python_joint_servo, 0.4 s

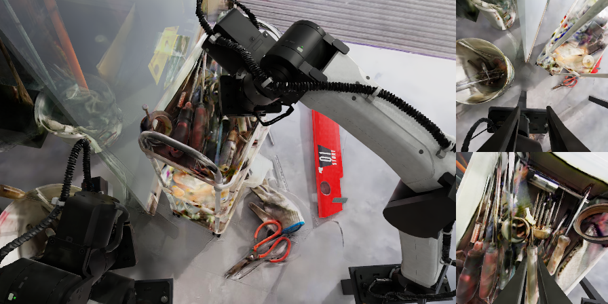R joints 50 123 135 -81 11 45, 331 46 524, 38 15 -92, 9 -99 -12, 15. L joints -20 29 43 -80 -5 -25, 110 276 439, 41 -5 -91, 9 -99 9, 40. Camera 0 106 1044, 41 -6 -91, -6 -100 4
right.servo_j([0.875, 2.146, 2.351, -1.409, 0.197, 0.778])
right.gripper.move(0.015)
left.servo_j([-0.349, 0.515, 0.744, -1.389, -0.096, -0.443])
left.gripper.move(0.040)

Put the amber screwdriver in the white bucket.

right.servo_j([0.878, 1.858, 2.246, -1.523, 0.076, 0.997])
right.gripper.move(0.000)
left.servo_j([-0.920, 0.525, 0.863, -1.367, -0.293, -0.675])
left.gripper.move(0.041)
